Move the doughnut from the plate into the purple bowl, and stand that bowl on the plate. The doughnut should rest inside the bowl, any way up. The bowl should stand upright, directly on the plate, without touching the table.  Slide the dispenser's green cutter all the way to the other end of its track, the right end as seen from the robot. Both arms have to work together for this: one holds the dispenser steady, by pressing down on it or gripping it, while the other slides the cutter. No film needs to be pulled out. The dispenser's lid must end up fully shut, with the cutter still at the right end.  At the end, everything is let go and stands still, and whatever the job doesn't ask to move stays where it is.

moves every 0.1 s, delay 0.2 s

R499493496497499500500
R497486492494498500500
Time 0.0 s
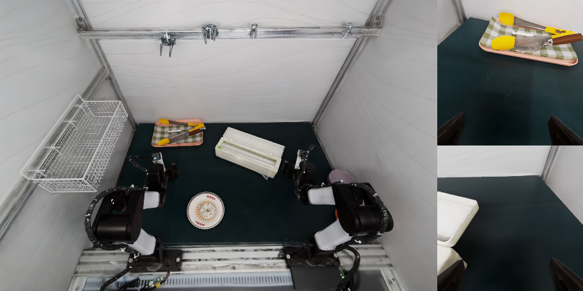C552 R592695382517541589598496483092 L429696375488547587598493518091

R491467483488496500500
R486451478484493501500
R471458471480492501500
R456481462475492500500
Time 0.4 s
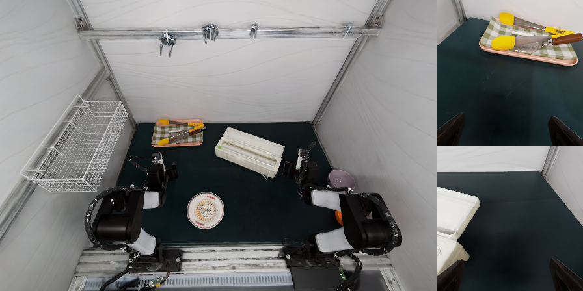C552 R592690379517546587599495484092 L429696375488547587598493518091

R440515454469492499500
R440528451469496498500
R443522454474499497500
R446514460478502497500
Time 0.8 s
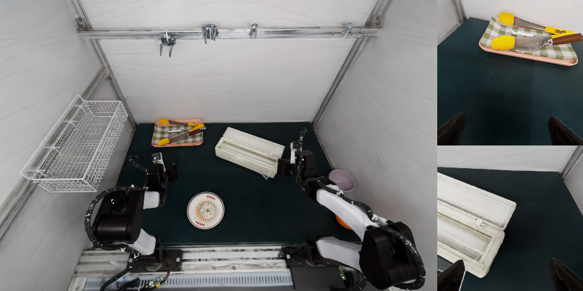C552 R574679372504560580600495499092 L429696375488547587598493518091

R448509463480503497500
R448507465482504497500
R447506465483504498500
R447506465483503497500
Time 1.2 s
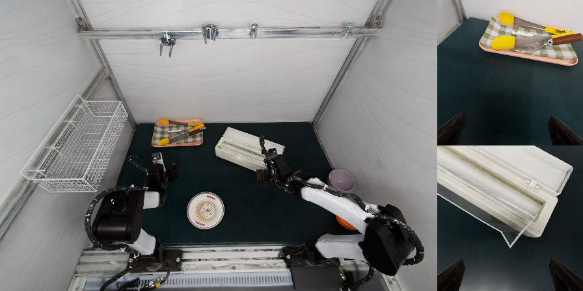C552 R550685359499577563599494510092 L429696375488547587598493518091

R446505465483503497500
R445504465483502497500
R444505464482501498500
R444506462481500498500
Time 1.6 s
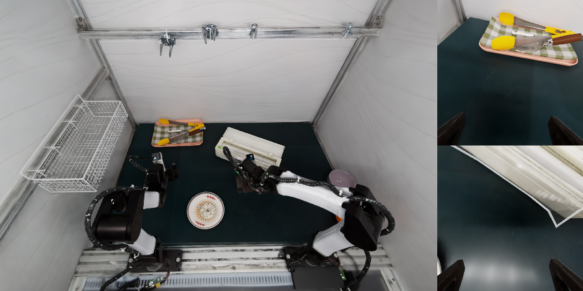C552 R528687350498587549599494514092 L429696375488547587598493518091

R443507461481500497500
R442507460481499497500
R445507460481498497500
R448507461481498496500
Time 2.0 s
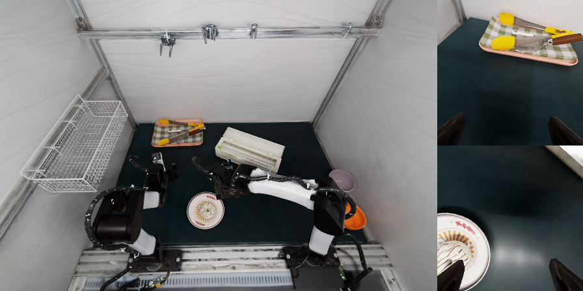C552 R509689341496593536598497518092 L429696375488547587598493518091

R464505468484499495500
R478505473487499495500
R498503480490500494500
R507501487494501494500
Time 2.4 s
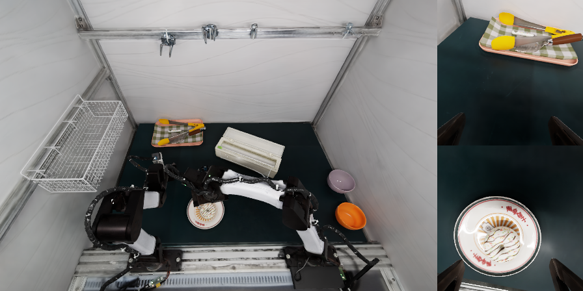C552 R485692331492598520597503523092 L429696375488547587598493518091

R508500492496501495500
R507500494497501495500
R506500495498500496500
R505500496499500496500
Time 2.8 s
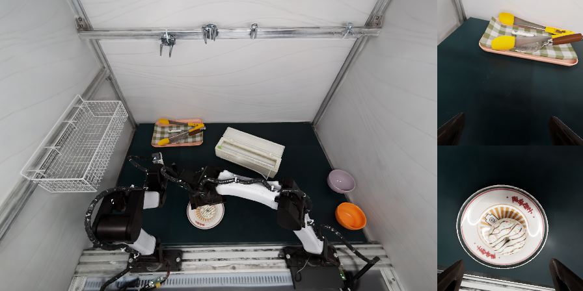C552 R484693328494599515597502523092 L429696375488547587598493518091

R505501496499500496500
R503501497
R502501498
hold
